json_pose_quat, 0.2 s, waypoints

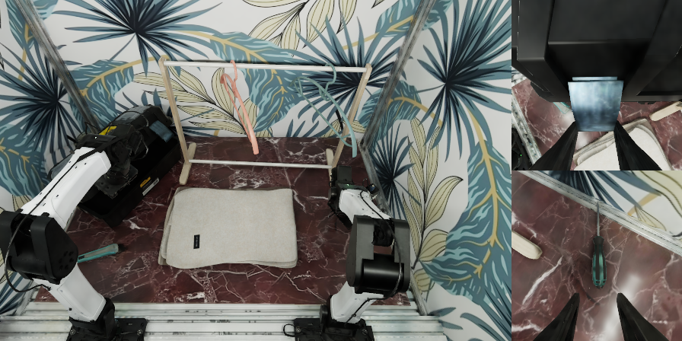R 331 -410 68, 25 -43 -87, -87 -49 -1, 48. L 356 327 194, 22 43 -88, 88 -48 -1, 46. Camera -144 -86 884, 63 -1 -77, 0 -100 1
{"right": {"position": [0.331, -0.410, 0.068], "rotation": [0.124, 0.835, -0.488, 0.223], "gripper": 0.048}, "left": {"position": [0.356, 0.327, 0.194], "rotation": [0.131, -0.834, -0.493, -0.209], "gripper": 0.046}}

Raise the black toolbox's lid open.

{"right": {"position": [0.332, -0.410, 0.069]}, "left": {"position": [0.343, 0.331, 0.194], "rotation": [0.135, -0.824, -0.512, -0.203], "gripper": 0.034}}
